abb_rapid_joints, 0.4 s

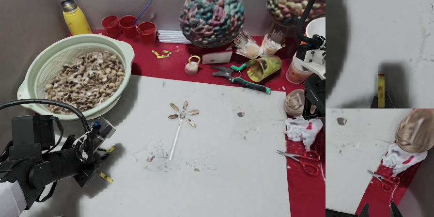R joints -8 93 80 -78 0 -25, 281 -268 139, -1 0 -100, 30 -95 -1, 23. L joints 11 57 15 -24 28 46, 203 189 14, 45 -38 -81, -66 -75 -1, 6. Camera 51 5 551, 48 7 -88, 8 -100 -4
T_ROB_R: MoveAbsJ [-7.9,93.4,80.5,-78.2,0.3,-25.2], vmax, fine, tool0;
T_ROB_R: g_MoveTo 23.4;
T_ROB_L: MoveAbsJ [11.0,57.0,15.3,-24.0,27.7,46.4], vmax, fine, tool0;
T_ROB_L: g_MoveTo 6.4;

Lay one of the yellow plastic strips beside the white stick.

T_ROB_L: MoveAbsJ [8.0,53.3,21.3,-33.9,26.4,43.4], vmax, fine, tool0;
T_ROB_L: g_MoveTo 0.8;
